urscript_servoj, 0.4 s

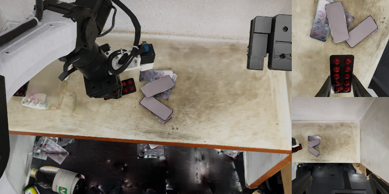R joints 16 77 98 -84 7 14, 273 -170 305, 48 2 -88, 1 -100 -1, 92. L joints -14 103 71 -52 17 56, 320 101 59, 2 -30 -95, -95 -31 8, 33. Camera 1 3 700, 43 4 -90, 8 -100 -1
servoj([0.2812, 1.3467, 1.7189, -1.4671, 0.1237, 0.2469]) # right
rq_move(0) # right
servoj([-0.2390, 1.7973, 1.2313, -0.9149, 0.3016, 0.9849]) # left
rq_move(163) # left

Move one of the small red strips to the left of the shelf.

servoj([-0.1939, 1.7142, 1.1770, -0.8633, 0.2385, 0.6253]) # left
rq_move(255) # left
